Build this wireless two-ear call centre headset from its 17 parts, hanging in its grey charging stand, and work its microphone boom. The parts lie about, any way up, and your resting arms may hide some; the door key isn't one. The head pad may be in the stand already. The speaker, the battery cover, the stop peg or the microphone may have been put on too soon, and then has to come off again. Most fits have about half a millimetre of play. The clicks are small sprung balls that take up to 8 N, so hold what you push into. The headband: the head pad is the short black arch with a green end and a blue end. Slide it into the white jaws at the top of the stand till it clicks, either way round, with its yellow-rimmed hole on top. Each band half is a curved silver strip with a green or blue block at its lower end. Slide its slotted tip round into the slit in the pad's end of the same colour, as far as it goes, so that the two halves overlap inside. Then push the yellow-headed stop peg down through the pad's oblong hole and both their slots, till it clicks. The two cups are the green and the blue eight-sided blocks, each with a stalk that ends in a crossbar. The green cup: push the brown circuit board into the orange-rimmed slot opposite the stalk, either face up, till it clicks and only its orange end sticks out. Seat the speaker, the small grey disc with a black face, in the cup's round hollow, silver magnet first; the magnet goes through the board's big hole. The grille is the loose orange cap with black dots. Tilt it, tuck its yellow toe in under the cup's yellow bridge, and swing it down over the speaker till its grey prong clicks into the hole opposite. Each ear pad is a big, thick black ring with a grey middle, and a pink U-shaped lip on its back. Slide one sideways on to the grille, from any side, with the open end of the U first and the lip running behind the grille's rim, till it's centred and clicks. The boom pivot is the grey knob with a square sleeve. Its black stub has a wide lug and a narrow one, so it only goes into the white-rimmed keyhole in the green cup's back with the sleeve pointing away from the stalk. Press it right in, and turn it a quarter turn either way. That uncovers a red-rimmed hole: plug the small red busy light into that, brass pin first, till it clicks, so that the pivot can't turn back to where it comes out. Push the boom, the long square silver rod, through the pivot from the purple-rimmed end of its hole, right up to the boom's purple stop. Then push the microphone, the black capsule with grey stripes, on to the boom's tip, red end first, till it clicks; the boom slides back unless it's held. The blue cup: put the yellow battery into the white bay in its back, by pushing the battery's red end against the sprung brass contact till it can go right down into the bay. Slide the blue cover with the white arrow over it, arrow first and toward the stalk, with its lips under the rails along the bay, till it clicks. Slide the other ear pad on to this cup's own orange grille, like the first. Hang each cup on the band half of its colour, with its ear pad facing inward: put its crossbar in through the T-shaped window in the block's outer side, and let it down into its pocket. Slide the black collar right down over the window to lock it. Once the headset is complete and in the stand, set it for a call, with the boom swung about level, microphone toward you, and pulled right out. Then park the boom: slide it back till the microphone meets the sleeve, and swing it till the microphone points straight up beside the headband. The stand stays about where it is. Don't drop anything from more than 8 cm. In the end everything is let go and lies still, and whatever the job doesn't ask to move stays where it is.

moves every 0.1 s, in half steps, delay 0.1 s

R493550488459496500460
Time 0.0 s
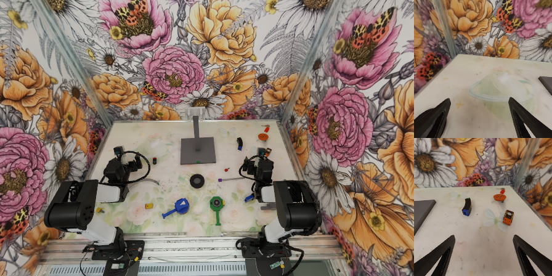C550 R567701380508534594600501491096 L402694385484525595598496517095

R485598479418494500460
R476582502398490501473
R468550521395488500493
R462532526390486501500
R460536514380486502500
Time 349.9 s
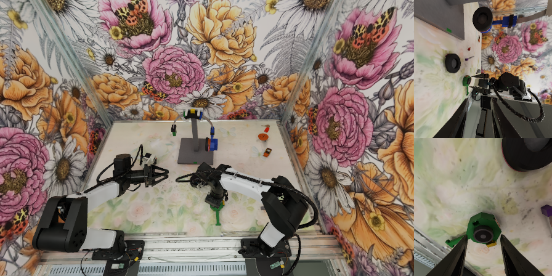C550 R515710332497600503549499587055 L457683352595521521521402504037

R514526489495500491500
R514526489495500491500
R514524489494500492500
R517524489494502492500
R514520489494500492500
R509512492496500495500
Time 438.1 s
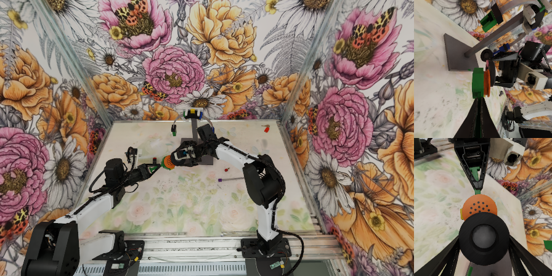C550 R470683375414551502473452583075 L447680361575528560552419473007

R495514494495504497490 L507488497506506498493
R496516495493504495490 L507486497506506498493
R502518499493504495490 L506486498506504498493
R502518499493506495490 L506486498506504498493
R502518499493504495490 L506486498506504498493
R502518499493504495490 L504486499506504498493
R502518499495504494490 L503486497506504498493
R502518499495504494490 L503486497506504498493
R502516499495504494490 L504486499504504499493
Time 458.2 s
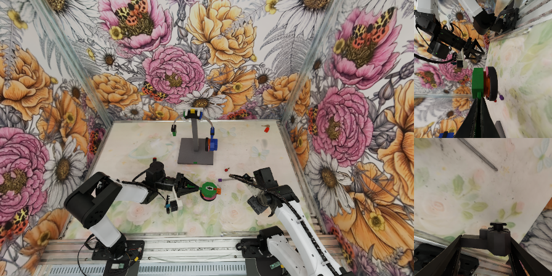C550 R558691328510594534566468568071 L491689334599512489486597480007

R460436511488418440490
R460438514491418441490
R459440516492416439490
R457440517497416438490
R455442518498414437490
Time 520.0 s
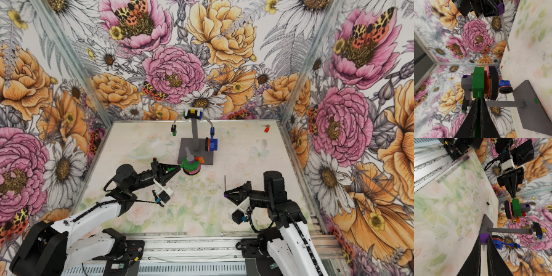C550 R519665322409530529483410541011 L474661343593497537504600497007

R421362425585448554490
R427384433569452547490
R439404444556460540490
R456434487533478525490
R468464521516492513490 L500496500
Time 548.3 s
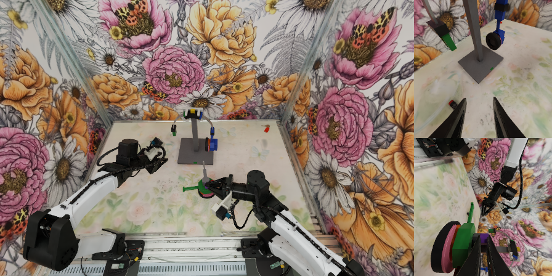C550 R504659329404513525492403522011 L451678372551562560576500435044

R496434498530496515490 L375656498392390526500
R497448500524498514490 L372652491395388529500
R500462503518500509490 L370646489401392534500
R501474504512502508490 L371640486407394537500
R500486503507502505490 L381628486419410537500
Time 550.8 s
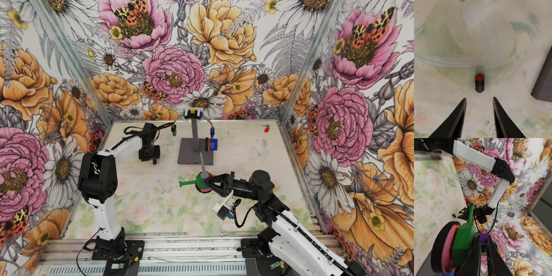C550 R503650328403503524499400508011 L430708389494597523598502519044

R500506500 L503496503
R500504500 L503496503
L503496503
L503496503
L503496503
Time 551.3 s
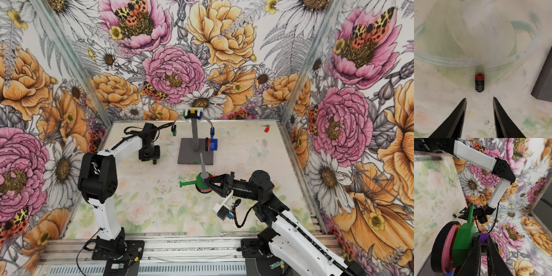C550 R503651328403503524499400509011 L430708389494597523598501518044

L503496503
L503496503
L501496504
L500496503
L500490528523500502493
L500486554541498503493
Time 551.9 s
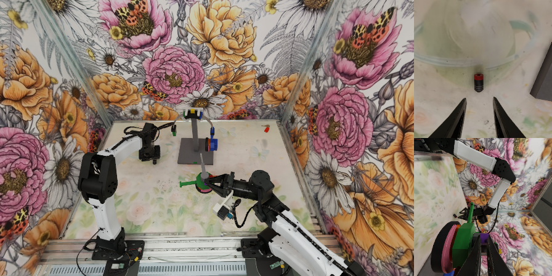C550 R503651328403503524499400509011 L430708389495597525598500518042

L498490548551498505500
L496492539553498508500
L498502520545500508500
L499508514536500507500
L504518520525502505500
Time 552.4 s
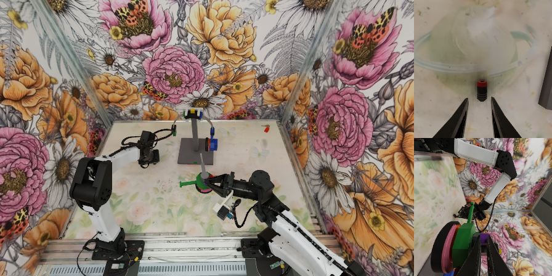C550 R503651328403503524499400509011 L428713389493590544598499518038

L503524523517502505500
L502524524509500505500
L500534516504500505500
L499534508499498506500
L498528504498498507500
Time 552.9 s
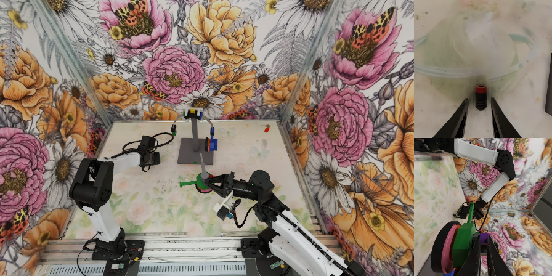C550 R503651328403503524499400509011 L428716391493587548598498517038

L499518506
L499516506
L499514506
L499516506
L501512504
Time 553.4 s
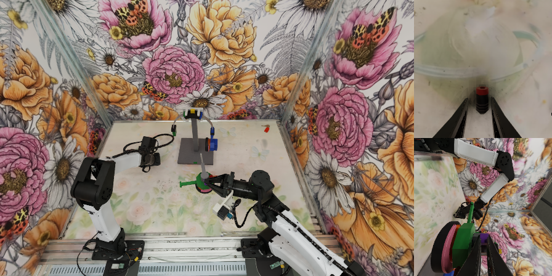C550 R503651328403503524499400509011 L428718391491587548598500518038

L502504506
L502496506
L501494504
L501496504
L501496504
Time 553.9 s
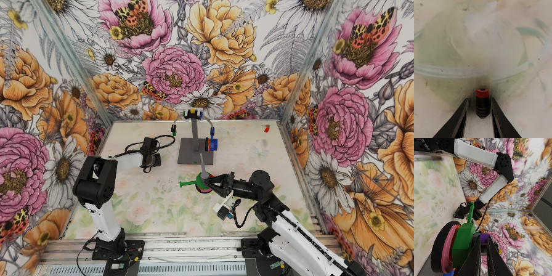C550 R503651328403503524499400509011 L428718391490587548598501518038

L503496503
L503496503
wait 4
L502502499
L504502499
L504504499
L506504498
L503506497
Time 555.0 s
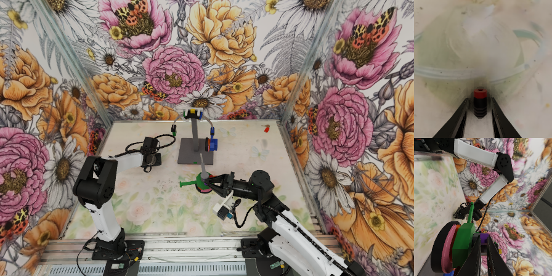C550 R503651328403503524499400509011 L429718391491587548598501518038

L500504497
L499504498500500500461
L497504500500500500461
L499504498500500500481
L499504498500500500481
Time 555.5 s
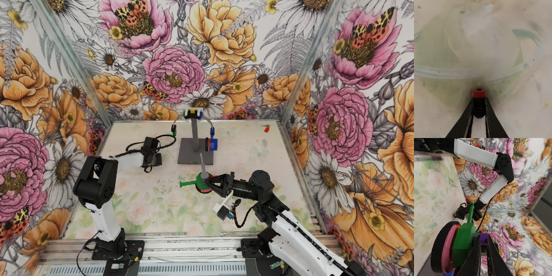C550 R503651328403503524499400509011 L429718391491587548598501518019

L499504498500500500481
L497504497
L497504497
L498504494
L498504494
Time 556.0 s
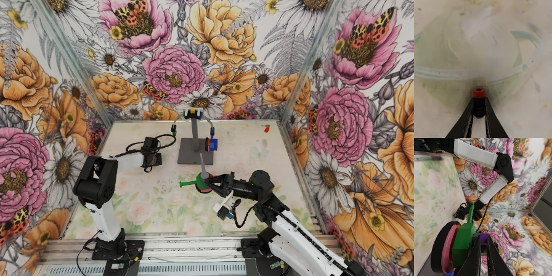C550 R503651328403503524499400509011 L429718392491587549598500518019

L498504494
L499502496
L499502496
L499502496
L499502496
L502502496
L499502496
L499502496
L499502496
L500502497
R495498463508472504490 L510462502502510499490
R492496427516446507490 L519422508504520499490
R490508415518436506490 L539390504516546495490
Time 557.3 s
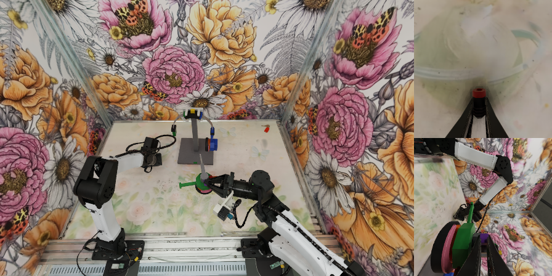C550 R502651325401501516500400507011 L429718390491588547599502515019

R494520420517436505490 L560360508531568488490
R495526440510450502490 L570362495541586484490
R497526458506464501490 L575388475546596486490
R500516474504478502490 L572410465548598492490
R501510486503490500490 L572412465555600494490
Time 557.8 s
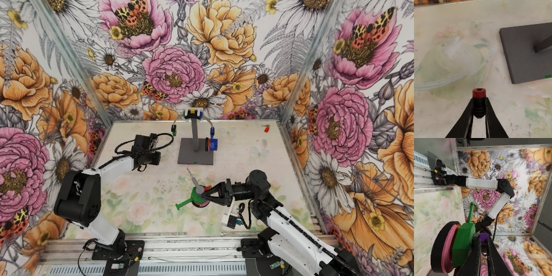C550 R500655316401500486499400504011 L440700383525577558594497465019

R501506492 L573400472565598494490
R501506494 L571392473575596494490
R500506497 L570390472580594494490
R502506499 L569390467584592496490
R502506499 L568388466590588497490
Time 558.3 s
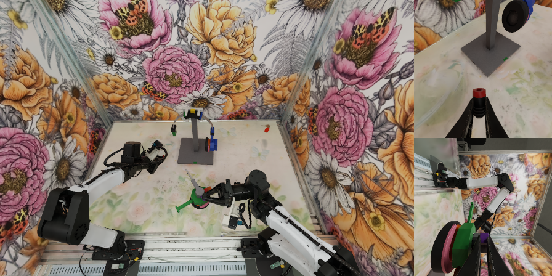C550 R500655316401500485499400503011 L449690375556559559566511426019

R500506497 L565386463594584499490
R500506497 L563388460597580499490
R502504499 L558390458600578499490
L554392456601574498490
L553396452604572498490
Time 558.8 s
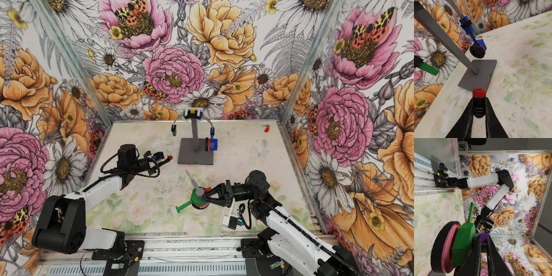C550 R500656316401500485499400503011 L458679367581533549529550418019

L551400448606570497490
L551404446606568497490
L550412444606564497490
L549422443603562497490
L548428445599558495490
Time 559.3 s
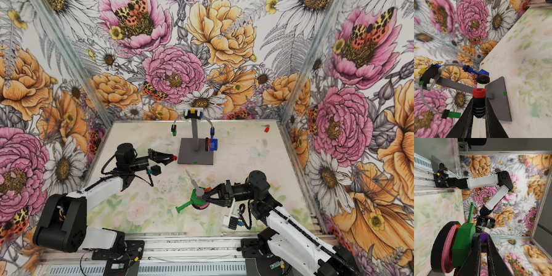C550 R500656315401500485499400503011 L466668360595511528505588452019

L547428449596556494490
L541432462580544494490
L537436470567534494490
L532450464545524495490
L530464455525518495490
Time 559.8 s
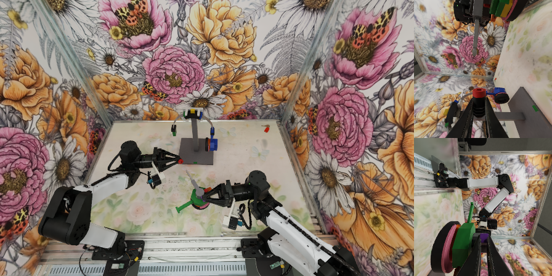C550 R500656315401500485499400503011 L474662353600502506499600491019

L521472465515512496490
L510474474512508496490
L503476487510504497490
L501478492509504498490
L499478493509504498490
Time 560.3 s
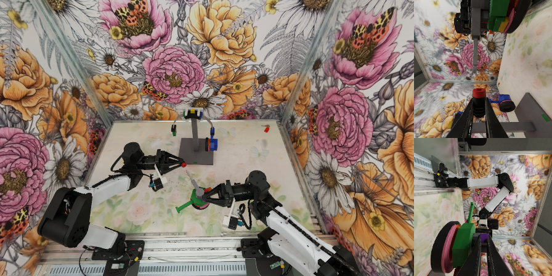C550 R500656315401500485499400503011 L476661350600501503499600493019

L499476493507504497490
L499480493506504498490
L501482494
L500486497
L500490500
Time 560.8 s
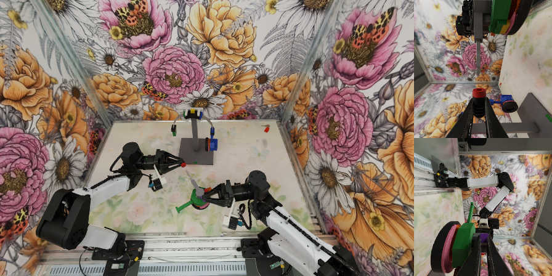C550 R500656315401500485499400503011 L476659349600500502500600497019

L501494502
hold
hold
hold
hold
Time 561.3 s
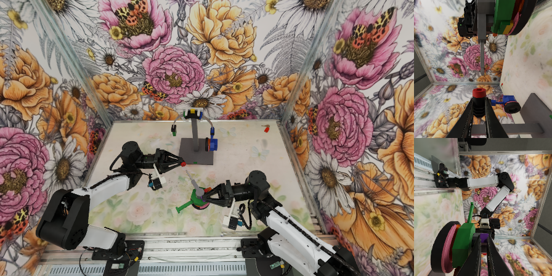C550 R500656315401500485499400503011 L476658349600500501500600497019

hold
R500500503 L501504502
R499500506500504500490 L504504502498498501490
R498500507 L507506502
R498500510500506500490 L510506502
R498500510500506500490 L508506504
R499500511500508500490 L508506504
R497500513500508500490 L508508507
R497500513500508500490 L509508508
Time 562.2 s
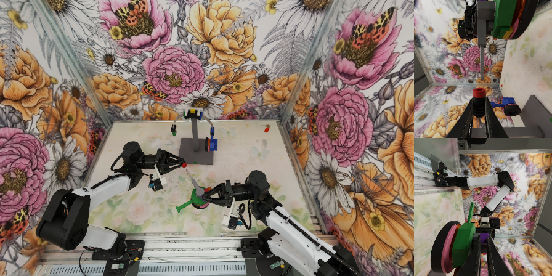C550 R500656316401501487499400503011 L478658348600500499500600497019

R499500511500508500490 L509510508
R498500510500506500490 L509510508
R499500508 L506510508
R498500507 L505510509
R498500507 L503510510
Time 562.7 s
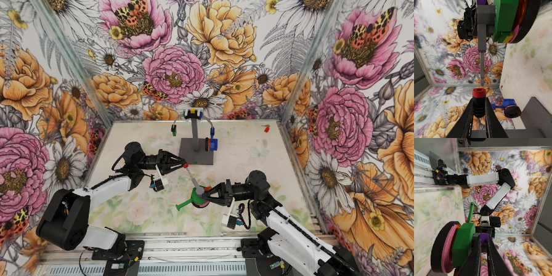C550 R500656317401501488499400503011 L479658347600500499500600497019

R499500506 L502510509
R498500504 L503510507
L502508506
L501506504
L500506503
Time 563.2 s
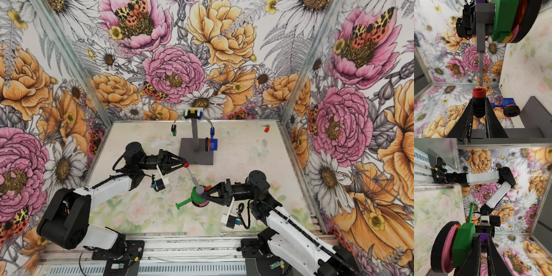C550 R500656318400501490499400504011 L479659348600500501500600496019

L500504500
L500504500
hold
L499504498
L499504498
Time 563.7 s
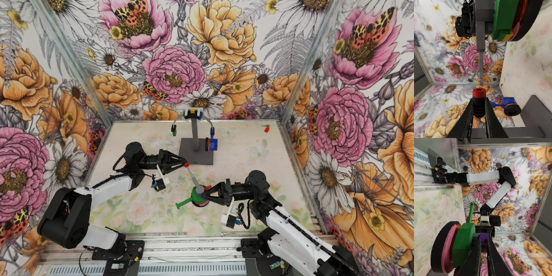C550 R500656318400501490499400504011 L479659349600500502500600497019

L499504498
L500504497
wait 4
L500500497
L499500496498502501490
L499500496
L499500496
L501500494498504501490
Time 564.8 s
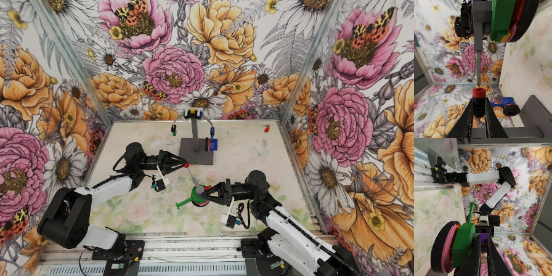C550 R500656318400501490499400503011 L479660348600500502500600497019

L502500493
L504498492
L505498491
L505496491500506500490
L505496491
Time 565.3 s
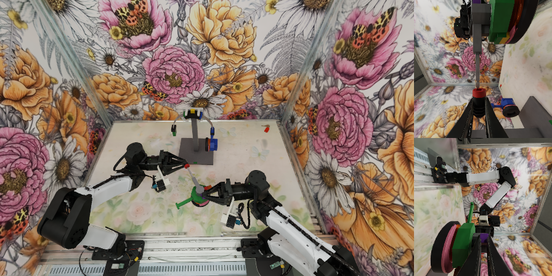C550 R500656318400501490499400503011 L480660348600501500499600497019

L505496491
L505496491
L504496492
L504496492
L504496492
L504496492
L504496492
L504496492
L504496492
L504496492
L502496493
